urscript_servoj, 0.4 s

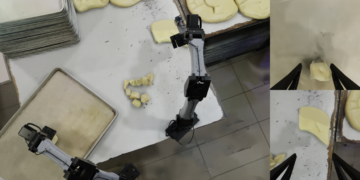R joints -44 111 104 -63 -8 -23, 337 -524 167, 34 -13 -93, -35 -94 0, 95. L joints 17 122 105 -62 -1 -4, 438 364 88, 17 7 -98, 35 -94 -1, 73. Camera 96 46 1459, 15 -15 -98, -68 -73 0
servoj([-0.7693, 1.9399, 1.8082, -1.1000, -0.1430, -0.3994]) # right
rq_move(0) # right
servoj([0.2986, 2.1356, 1.8259, -1.0749, -0.0148, -0.0719]) # left
rq_move(59) # left

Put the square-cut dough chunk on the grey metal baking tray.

servoj([0.2755, 2.0656, 1.9109, -1.2368, -0.0154, -0.0802]) # left
rq_move(56) # left
